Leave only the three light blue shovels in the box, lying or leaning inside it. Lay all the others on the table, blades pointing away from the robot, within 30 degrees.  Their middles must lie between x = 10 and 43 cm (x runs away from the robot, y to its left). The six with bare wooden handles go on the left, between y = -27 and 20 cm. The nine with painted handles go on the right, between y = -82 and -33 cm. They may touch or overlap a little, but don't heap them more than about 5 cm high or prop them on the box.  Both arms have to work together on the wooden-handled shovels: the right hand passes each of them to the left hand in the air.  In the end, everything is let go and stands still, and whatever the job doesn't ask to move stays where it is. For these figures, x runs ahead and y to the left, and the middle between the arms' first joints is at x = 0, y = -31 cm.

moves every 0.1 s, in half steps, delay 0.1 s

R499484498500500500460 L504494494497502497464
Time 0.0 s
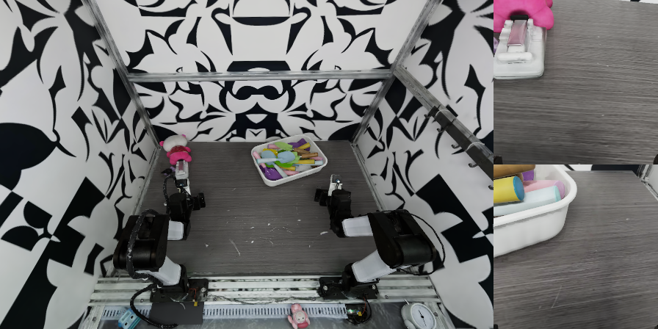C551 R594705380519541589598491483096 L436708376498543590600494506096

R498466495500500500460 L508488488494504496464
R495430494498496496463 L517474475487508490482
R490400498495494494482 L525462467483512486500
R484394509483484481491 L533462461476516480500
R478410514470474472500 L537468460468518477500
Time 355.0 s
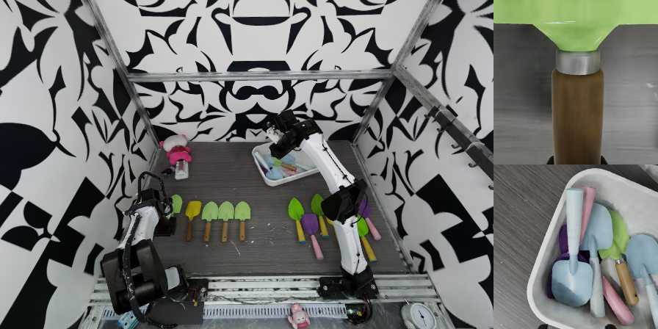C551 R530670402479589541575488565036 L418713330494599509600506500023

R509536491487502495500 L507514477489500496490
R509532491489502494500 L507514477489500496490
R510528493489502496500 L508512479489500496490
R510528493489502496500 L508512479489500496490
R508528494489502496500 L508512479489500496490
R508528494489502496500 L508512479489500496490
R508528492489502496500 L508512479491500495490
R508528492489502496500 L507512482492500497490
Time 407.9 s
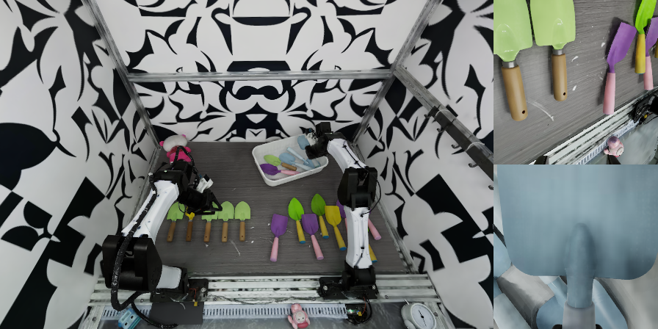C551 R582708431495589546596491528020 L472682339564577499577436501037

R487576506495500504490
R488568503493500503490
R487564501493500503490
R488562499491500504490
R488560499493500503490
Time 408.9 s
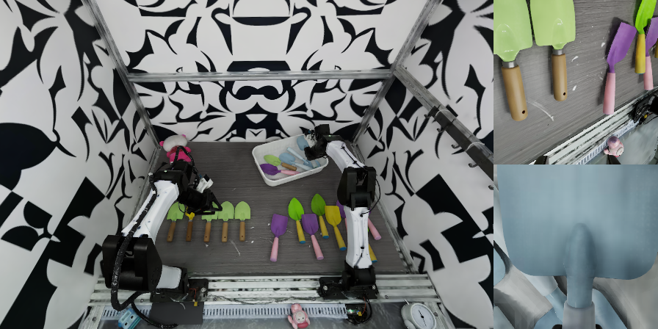C551 R581710432494588547596491528020 L472682339564577499577436501037

R489560496490500502490
R489560496490500502490
R489560496490500502490
R489558496490500502490
R489552496493498503490
R490532498
R492512501
R495508502
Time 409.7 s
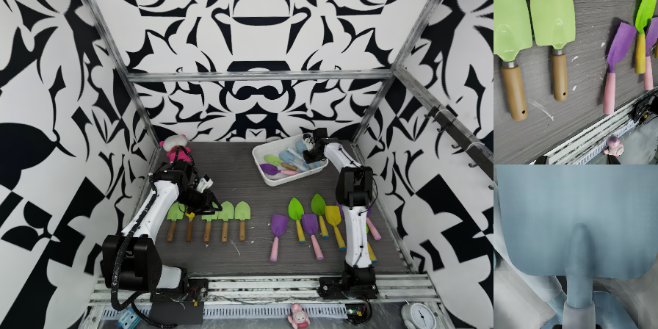C551 R581716431494590544596493528020 L472682339564577499577436501037

R496508500
R496510500
R496510500
R496510500
R495510498
R495510498
R496510500
R495508498498500501517
R495504498498500501517
R496486491498500501514
R496470482
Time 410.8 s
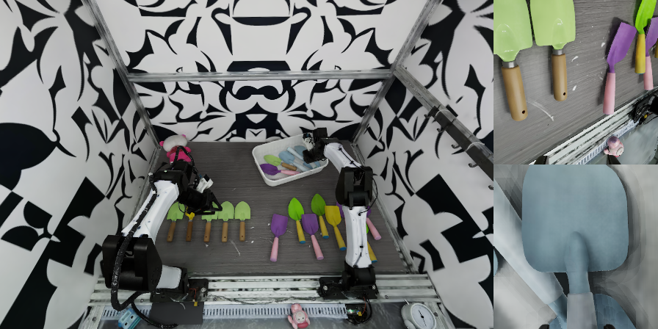C551 R580716432493589544596493528035 L472682339564577499577436501037

R484426463498484501500
R470384443498470501500
R454358435503446503500
R440354435508430503500
R429378435510418502500
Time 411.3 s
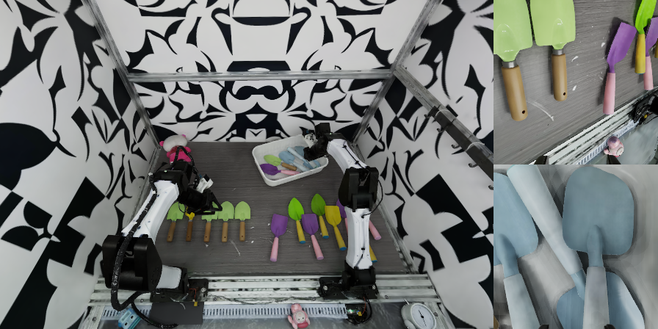C551 R577703427487589544591493541035 L472682339564577499577436501037

R421406435510414502500
R412418436510418502500
R409416438512422503500
R423418449513442505500
R441426456513460505500
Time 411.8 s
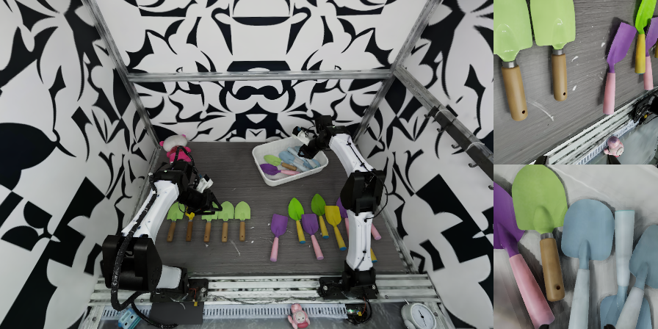C551 R562689419467586538564491576035 L472682339564577499577436501037

R467442466508476503500
R485458476505486502500
R496474480501492502500
R497476484501494502500
R497476484501494502500
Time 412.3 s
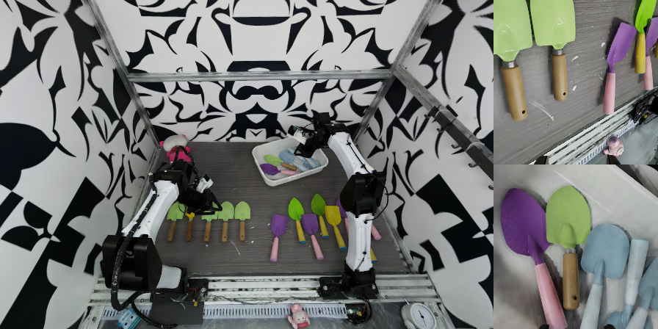C551 R557683416462584538555488583035 L472682339564577499577436501037

R497476484501494502500
R497474484
R495474485
R496474486
R496474486
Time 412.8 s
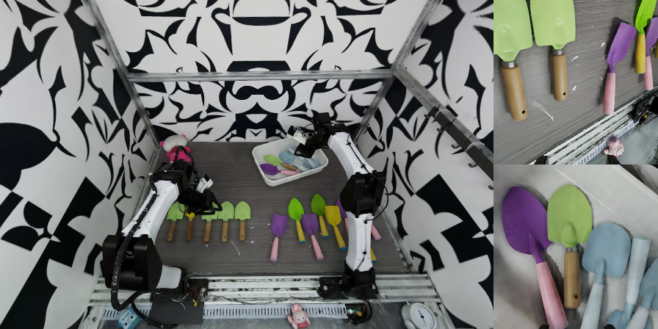C551 R557684416462585537554488583035 L472682339564577499577436501037

R496474486
R496474486
R496474486
R496474486
R496474486
R496474486
R497474488
R497476493
R498480496
R499492498
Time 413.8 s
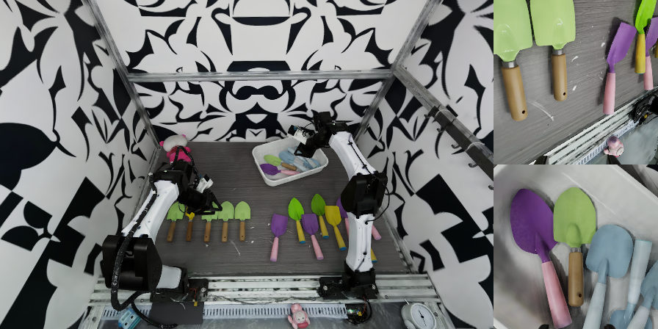C551 R557681414460584537553488584035 L472682339564577499577436501037

hold
R500506500
R502506499
R502506499
R500506500
R497524503497502497500
R495544509495502494500
R490572513491502484500
R489600520485502476500
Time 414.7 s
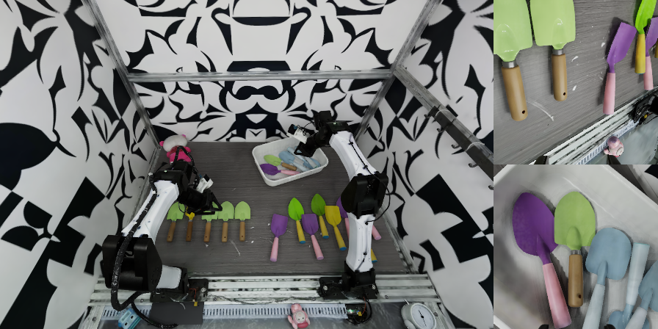C551 R556680414460584537552487585035 L472682339564577499577436501037

R491614524483504472500
R497636523478506470500
R505646515475506469500
R507630515479506472500
R505630515484506479500
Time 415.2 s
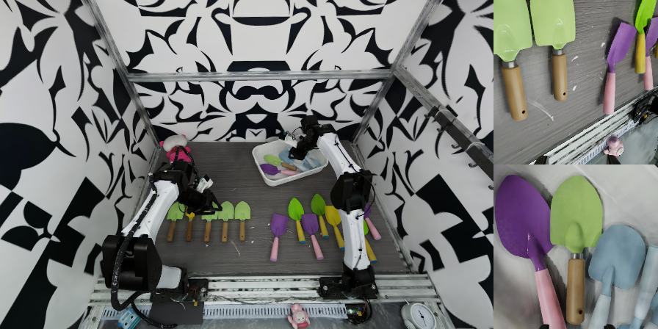C551 R552693418470590532549486586035 L472682339564577499577436501037

R504626514486506484500
R503622516491506489500
R504608514491506491500
R503608512490506491500
R503604512492506492500
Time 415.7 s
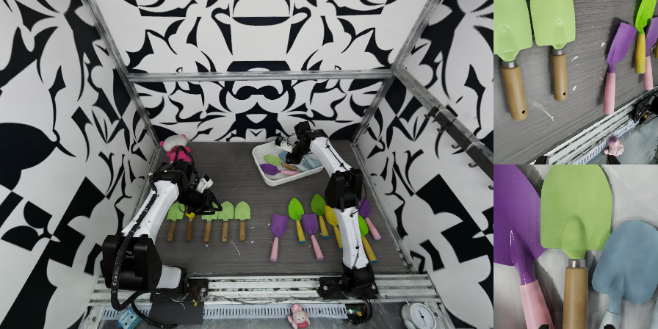C551 R551704420475592530549485586035 L472682339564577499577436501037

R502600510492506492500
R503598507490506493500
R502594505490506493500
R503592503490506493500
R503586501490504493500
